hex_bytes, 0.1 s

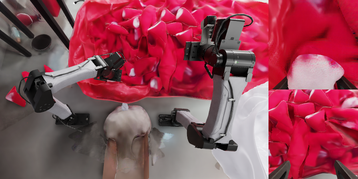R 248 481 347, 2 73 69, 100 0 -2, 80. L -140 752 352, 2 96 29, 99 1 -12, 75. Camera 854, -1 94 33, 100 1 0

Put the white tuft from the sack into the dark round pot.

8008008008008008001DF8267986C280A84D805386
